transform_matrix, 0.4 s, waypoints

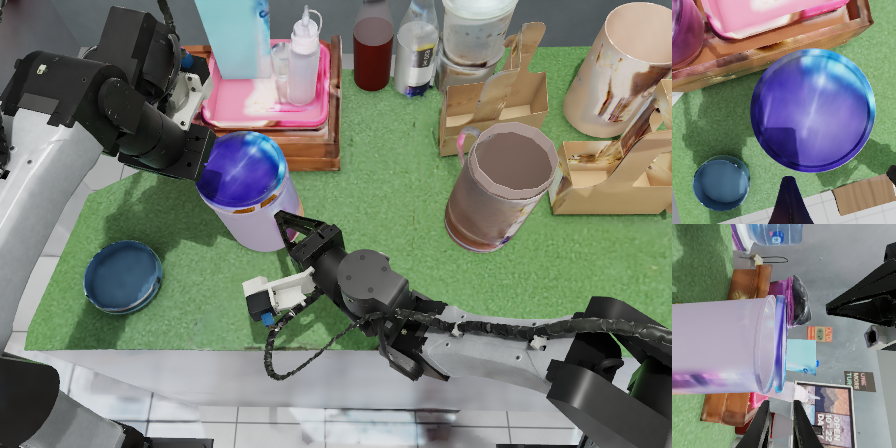R 304 93 179, 73 68 -11, 7 8 99, 18. L 363 209 233, 31 -11 -94, -28 -96 2, 0. Camera 4 -4 783, 44 4 -90, 2 -100 -4
right matrix: -0.684 0.074 0.726 0.304 0.730 0.077 0.679 0.093 -0.006 0.994 -0.106 0.179; gripper: 0.018
left matrix: 0.908 -0.278 0.314 0.363 -0.257 -0.961 -0.107 0.209 0.332 0.017 -0.943 0.233; gripper: 0.000

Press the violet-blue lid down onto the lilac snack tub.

right matrix: -0.670 0.092 0.737 0.301 0.743 0.074 0.666 0.084 0.007 0.993 -0.117 0.178; gripper: 0.017
left matrix: 0.900 -0.325 0.291 0.393 -0.307 -0.946 -0.109 0.170 0.311 0.008 -0.950 0.216
